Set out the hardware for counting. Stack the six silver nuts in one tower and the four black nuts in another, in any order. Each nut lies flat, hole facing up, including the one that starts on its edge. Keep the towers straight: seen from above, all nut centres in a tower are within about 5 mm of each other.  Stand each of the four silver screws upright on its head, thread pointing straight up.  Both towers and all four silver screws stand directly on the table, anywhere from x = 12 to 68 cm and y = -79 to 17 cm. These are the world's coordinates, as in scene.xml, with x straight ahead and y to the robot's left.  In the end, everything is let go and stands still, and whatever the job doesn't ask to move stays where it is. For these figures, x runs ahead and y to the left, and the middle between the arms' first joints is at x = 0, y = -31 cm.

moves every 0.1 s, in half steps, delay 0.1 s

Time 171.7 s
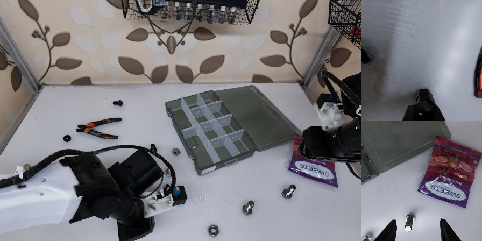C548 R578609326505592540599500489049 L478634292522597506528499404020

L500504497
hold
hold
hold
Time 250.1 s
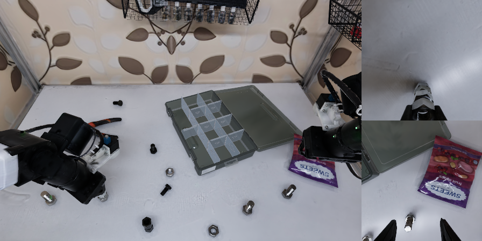C548 R578609326505592540599500489050 L445629311514597520584500445023

L500514497494500502490
L500514497494500502490
L500512497
L500512497
L500510497
L500504500
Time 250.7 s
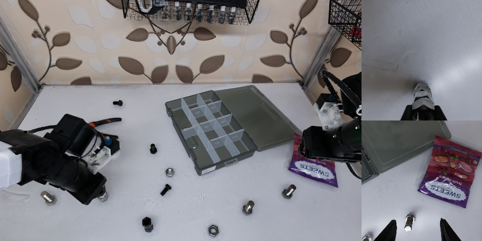C548 R578609326505592540599500489050 L445630311513597519584500445023

hold
hold
L500502500500500500529
L500502500500500500529
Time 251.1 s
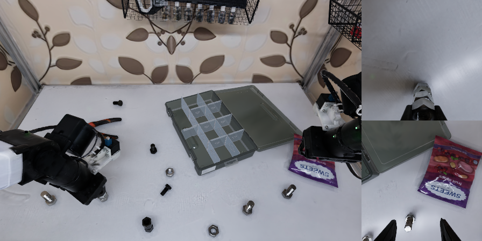C548 R578609326505592540599500489050 L445630311513597519584500445027

L500502500500500500519
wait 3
L500486500
L500470497
L522448507498504501500
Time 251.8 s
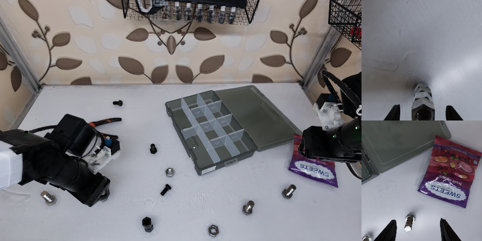C548 R578609326505592540599500489050 L445630311513597518584499445050

L545426519
L568436531502508499500
L579466525498508501500
L568494516494506505500
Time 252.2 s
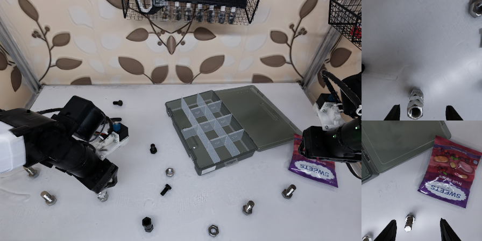C548 R578609326505592540599500489050 L453621316515597520581500441050

L568500518494504505500
L571494529498502504500
L572490533501502502500
L574494532501504502500
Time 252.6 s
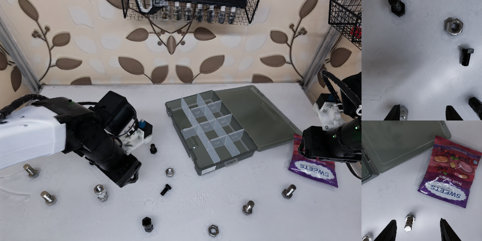C548 R578609326505592540599500489050 L465622319516598516577498437050

L574496532503504503500
L571498531503504503500
L567502530503504503500
L558506525
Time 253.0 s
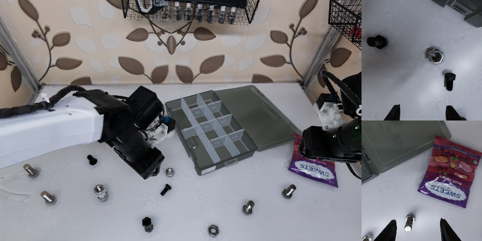C548 R578609326505592540599500489050 L478623324517597515574498433050

L548508522501500504500
L534506516
L522508513
L513512510503498503500
